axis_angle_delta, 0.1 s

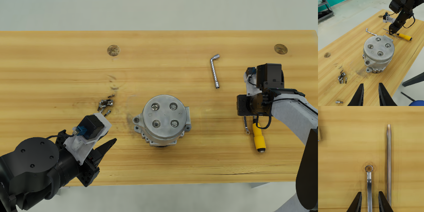R 393 -341 26, 35 -1 -94, -2 -100 1, 27. L 218 65 283, 62 -59 -52, -73 -67 -10, 24. Camera 59 -40 795, 41 -1 -91, -3 -100 0

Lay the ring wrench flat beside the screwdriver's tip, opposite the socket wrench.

right position: -0.2 0.0 -1.3; rotation: 0.11 0.99 -0.01 1.3; gripper: 2.6
left position: 0.0 0.0 0.0; gripper: 2.4
